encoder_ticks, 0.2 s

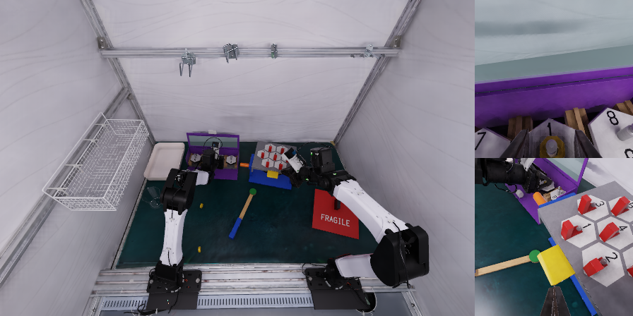R joints 14 79 63 -26 -27 -24, 361 -141 228, 55 60 -58, 74 -68 0, 0. L joints -13 133 81 27 0 0, 601 163 65, 89 -21 -41, -23 -97 0, 37. Camera -133 64 887, 66 -1 -75, -2 -100 0
2202,2941,2766,1757,1737,1777,0,1895,3556,2966,2360,2048,2051,37

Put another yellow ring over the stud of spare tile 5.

2202,2941,2766,1757,1737,1777,0,1889,3486,2906,2357,2044,2045,37
